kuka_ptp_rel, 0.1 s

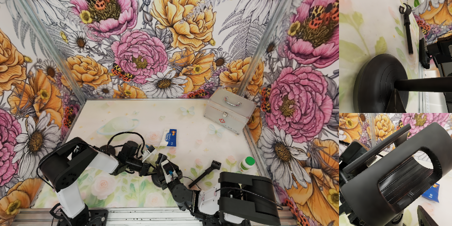R joints 76 90 11 70 46 5, 191 -35 129, 87 48 -11, 49 -87 5, 53. L joints -35 109 33 28 56 -17, 193 -1 33, -17 -90 -41, -57 -25 79, 0. Camera -68 -61 797, 65 -1 -76, -1 -100 0

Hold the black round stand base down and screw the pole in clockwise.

R: PTP_REL {A1 -3.07, A2 -1.28, A3 -1.06, A4 0.23, A5 -6.59, A6 -0.36}
R: GRIP(53.3)
